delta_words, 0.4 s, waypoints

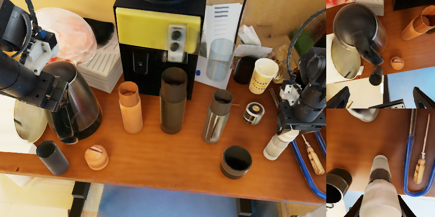R 346 600 365, 0 100 0, 100 0 0, 46. L -252 447 361, 7 91 40, 95 6 -29, 93. Camera 735, 1 81 59, 100 -1 0

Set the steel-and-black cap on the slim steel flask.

R down 41 near 2 tipnear 1 close 46 L right 115 down 34 away 1 cw 11 tipleft 6
